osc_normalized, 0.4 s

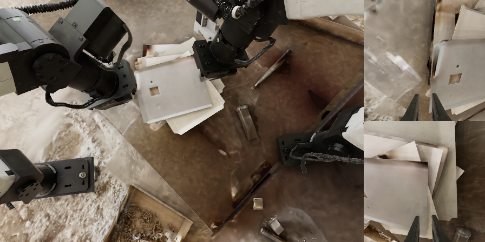R 185 -72 64, -8 26 -96, 15 -95 -27, 17. L 158 105 64, 3 -26 -96, 17 -95 26, 17. Camera -10 2 516, 21 -1 -98, -12 -99 -1

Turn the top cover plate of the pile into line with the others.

[-0.001, 0.001, -0.059, -0.004, -0.007, -0.001, 0.67, 0.000, -0.002, -0.062, -0.004, -0.001, 0.009, 0.66]
